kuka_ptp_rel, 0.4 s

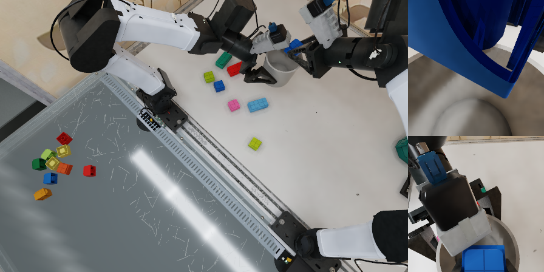R joints 42 101 97 -46 -31 -34, 281 67 268, 5 76 -65, 100 -5 2, 31. L joints -20 67 31 6 38 19, 274 93 179, 43 -81 -39, -88 -47 1, 88. Camera -119 -24 714, 20 21 -96, 71 -71 -1

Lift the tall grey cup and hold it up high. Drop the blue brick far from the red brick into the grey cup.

R: PTP_REL {A1 0.22, A2 0.09, A3 0.25, A4 -0.22, A5 0.23, A6 0.27}
R: GRIP(0.0)
L: GRIP(47.2)
